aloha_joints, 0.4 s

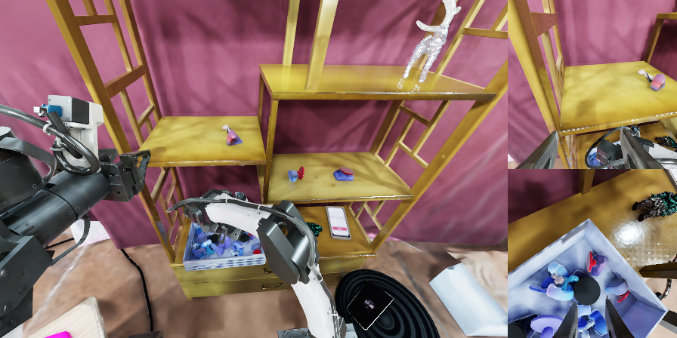R joints 48 121 99 -74 39 82, 336 -6 111, 41 -48 -77, -57 -80 19, 23. L joints 4 52 97 -54 14 2, 224 196 513, 97 -17 -15, -17 -98 0, 57. Camera -86 1 724, 77 -8 -63, -8 -100 3
[0.063, 0.901, 1.690, -0.945, 0.243, 0.038, 0.62, 0.834, 2.114, 1.726, -1.298, 0.689, 1.435, 0.25]

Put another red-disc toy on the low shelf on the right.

[0.063, 0.901, 1.690, -0.945, 0.243, 0.038, 0.63, 0.767, 2.119, 1.574, -1.081, 0.707, 1.319, 0.24]
